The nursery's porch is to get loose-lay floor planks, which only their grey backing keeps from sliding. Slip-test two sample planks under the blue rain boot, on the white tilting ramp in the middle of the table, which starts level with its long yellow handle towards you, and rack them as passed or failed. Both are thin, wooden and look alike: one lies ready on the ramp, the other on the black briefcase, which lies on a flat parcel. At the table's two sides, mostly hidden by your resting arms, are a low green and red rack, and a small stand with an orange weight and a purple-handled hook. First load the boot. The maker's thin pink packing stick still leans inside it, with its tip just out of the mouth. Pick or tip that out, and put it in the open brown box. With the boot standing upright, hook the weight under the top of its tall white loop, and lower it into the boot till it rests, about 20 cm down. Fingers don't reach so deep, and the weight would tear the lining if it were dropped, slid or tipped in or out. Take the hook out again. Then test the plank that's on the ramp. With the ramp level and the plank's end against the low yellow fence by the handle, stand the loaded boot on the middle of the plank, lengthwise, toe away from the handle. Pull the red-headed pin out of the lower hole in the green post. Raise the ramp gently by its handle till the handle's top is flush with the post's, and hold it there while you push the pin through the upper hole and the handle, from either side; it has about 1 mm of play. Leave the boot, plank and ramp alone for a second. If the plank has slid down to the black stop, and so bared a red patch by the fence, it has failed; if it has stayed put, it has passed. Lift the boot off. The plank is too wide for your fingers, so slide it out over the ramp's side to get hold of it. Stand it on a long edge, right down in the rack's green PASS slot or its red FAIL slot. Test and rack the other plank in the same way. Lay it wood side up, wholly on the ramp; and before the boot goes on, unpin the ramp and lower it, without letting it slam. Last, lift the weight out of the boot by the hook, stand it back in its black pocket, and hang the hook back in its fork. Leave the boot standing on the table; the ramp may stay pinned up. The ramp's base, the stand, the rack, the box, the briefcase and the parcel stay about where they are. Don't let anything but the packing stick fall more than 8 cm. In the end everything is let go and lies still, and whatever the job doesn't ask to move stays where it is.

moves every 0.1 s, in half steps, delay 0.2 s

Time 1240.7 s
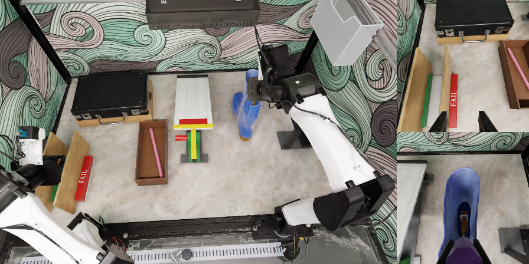C558 R546641380499573569600499503020 L400647324497566575600502503032

R498504524
R496504525
R494504522
R491504517
R492504514
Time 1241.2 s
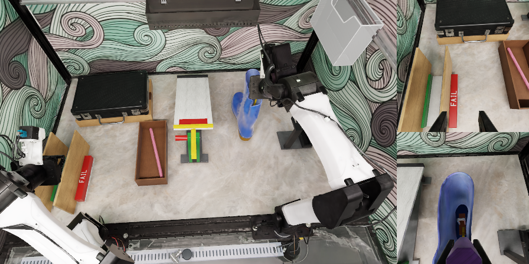C558 R547641382500572569600500501020 L400647324497566575600502503032

R491504512
R491504512
R493504508
R496504505
R498504501
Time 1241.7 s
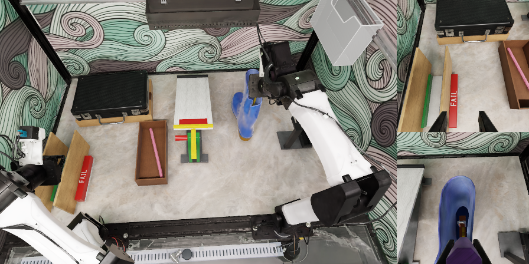C558 R546641383499572569600499502020 L400647324497566575600502503032

hold
R501496497
R501494497
R501494497
R501496497
R501496497
R502496499
R502496499
R502496499
R502496499
R502496499
R502496499
R502496499
R502496499
R501496497
R501496497
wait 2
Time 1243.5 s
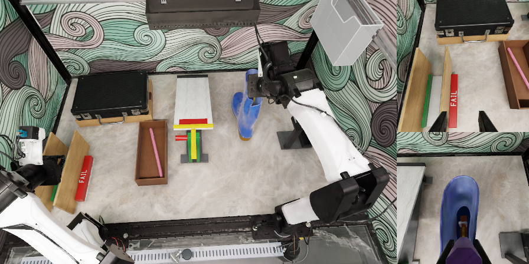C558 R546642383498573568600499503020 L400647324497566575600502503032

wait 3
R500502509
R500502521
R501502527
R499512531
R497522527
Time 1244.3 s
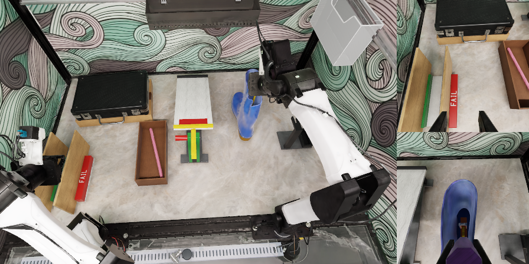C558 R546639385498571570600500502020 L400647324497566575600502503032

R494522526495496498490
R495516528
R493514529
R493514525
R493516520
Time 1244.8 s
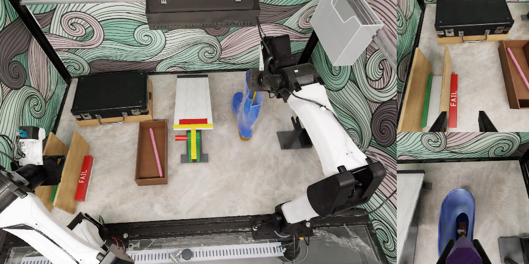C558 R547639388499572570600500502020 L400647324497566575600502503032

R493516516
R493516513
R493516513
R493516513
R493514513
R496508509
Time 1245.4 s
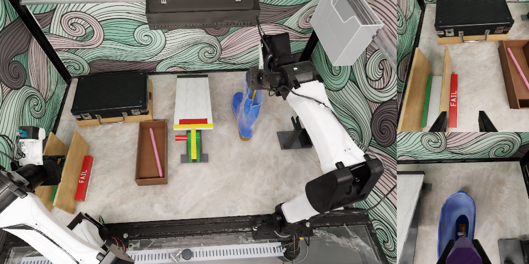C558 R547640389499572569600499503020 L400647324497566575600501503032

R498502504
hold
hold
hold
R499496503
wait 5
R500484500
R499470498
R500460496
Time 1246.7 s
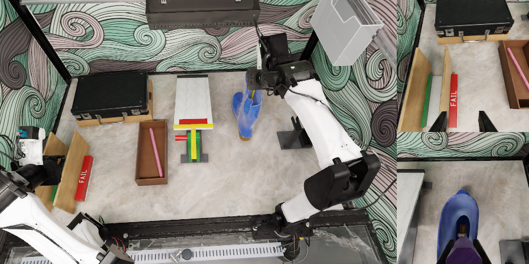C558 R546641391498573568600499504020 L400647324497566575600501503032

R501464490
R503474485492502498490
R502472483494502497490
R499458482
R502450478504502500490
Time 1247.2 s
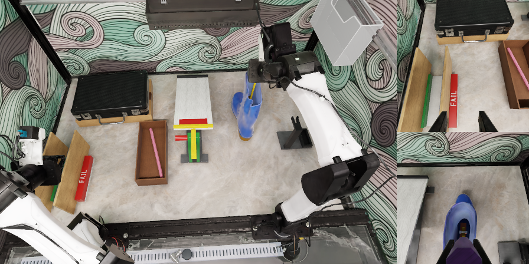C558 R546634391498573568600500504020 L400647324497566575600501503032

R500444479507502501490
R497448479507502501490
R496458481
R498472488
R500486491
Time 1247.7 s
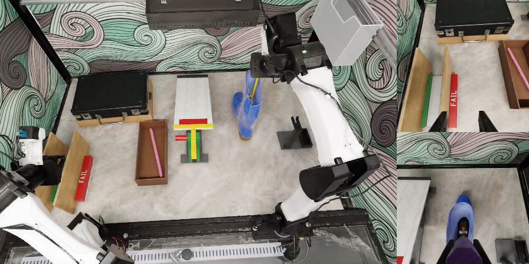C558 R545626389497572570600500505020 L400647324497566575600501503032

R502488492
R502486495
R502486495
R500484496
R501484497
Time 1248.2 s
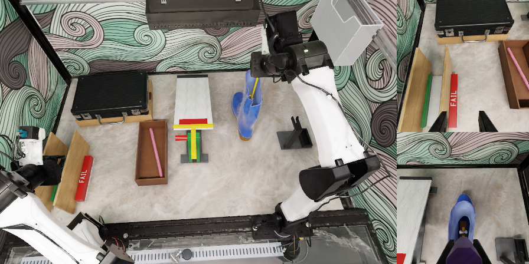C558 R545626388497572569600500504020 L400647324497566575600501503032

R502486496
R503490498
R502494499
R501494497
R501494497
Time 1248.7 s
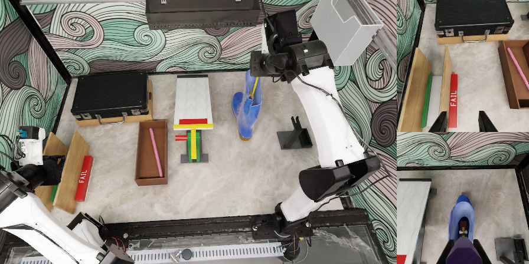C558 R545625388498571570600499503020 L400647324497566575600501503032

R501494497
R501496497
R501496497
R501494497
R499496498
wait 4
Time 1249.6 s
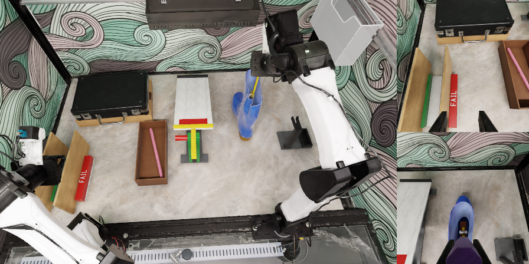C558 R545624388498571571600500503020 L400647324497566575600501503032

R500480491507500501490
R498460480513500499490
R498436469523500501490
R499420462530500499490
R502414462532502500490
R503418469532504500490
R503422477530504499490
R503422485528504500490
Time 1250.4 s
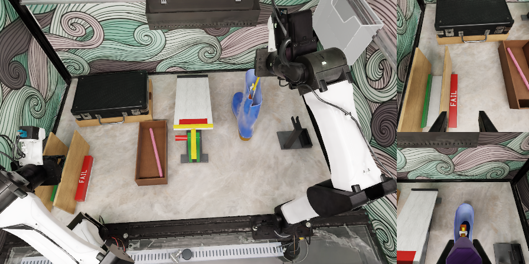C558 R545611379496559580600500505020 L400647324497566575600501503032

R503414489527504499490
R503406489527504499490
R503404489525504500490
R503416494519504496490
R501434502512504493490
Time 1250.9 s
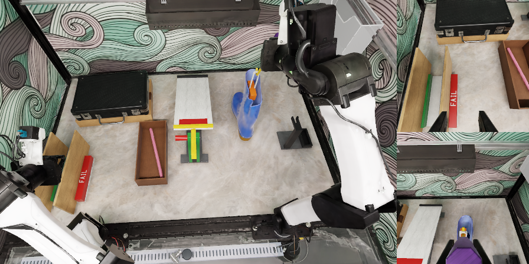C558 R545591372495541591600502504020 L400647324497566575600501503032

R501448506508502491490
R528478505501500490490
R554498502497498490490
R549514505493498492490
R551516501494492494490
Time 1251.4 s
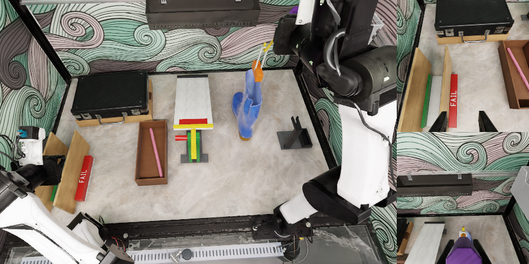C558 R548577369496531595600502503020 L400647324497566575600501503032

R554516497494488494490
R545514502496488498490
R538516506496482498490
R535524510495478498490
R543524515495482498490
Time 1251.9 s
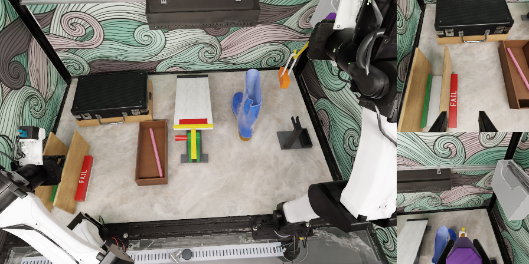C558 R565579366501535594600500498020 L400647324497566575600501503032

R544528517495480498490
R546532516495480498490
R547534515493480499490
R543532515493478499490
R546532516493476499490
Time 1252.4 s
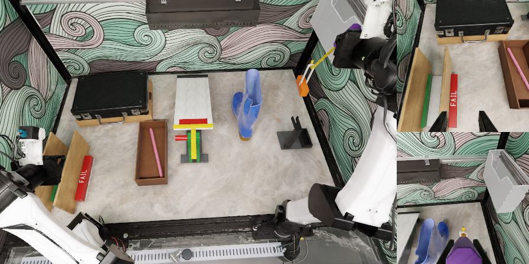C558 R582585364504541591600501495020 L400647324497566575600501503032

R549540521491478500490
R553554525488478502490
R554560527486478503490
R550562527485478506490
R541574532481478506490
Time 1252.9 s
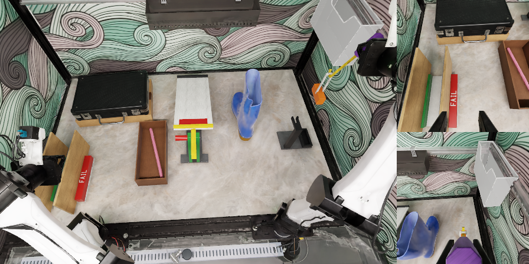C558 R595590363505545589600498496020 L400647324497566575600501503032

R536586535479480507490
R528584533480480509490
R521592537478482510490
R516596541477484508490
R512592541479486507490
